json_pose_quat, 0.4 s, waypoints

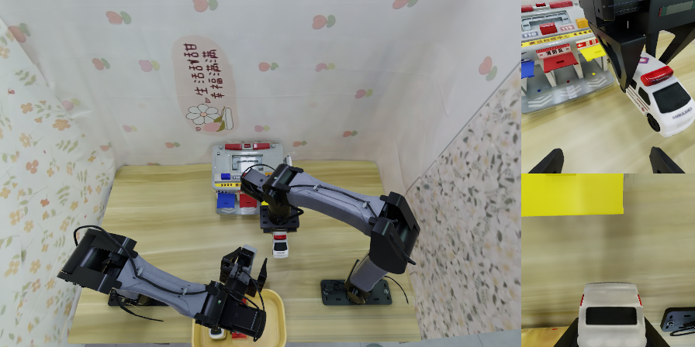R 151 -83 121, -3 -4 -100, 2 -100 4, 43. L 74 -5 113, 87 -37 -33, -41 -91 -3, 75. Camera -163 -25 898, 55 -1 -84, -1 -100 0
{"right": {"position": [0.151, -0.083, 0.121], "rotation": [0.021, 1.000, 0.008, -0.015], "gripper": 0.043}, "left": {"position": [0.074, -0.005, 0.113], "rotation": [0.108, 0.797, -0.178, 0.567], "gripper": 0.075}}

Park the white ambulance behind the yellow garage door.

{"right": {"position": [0.175, -0.073, 0.119], "rotation": [0.002, 0.985, -0.171, -0.001], "gripper": 0.000}, "left": {"position": [0.102, -0.051, 0.115], "rotation": [0.099, 0.780, -0.138, 0.602]}}
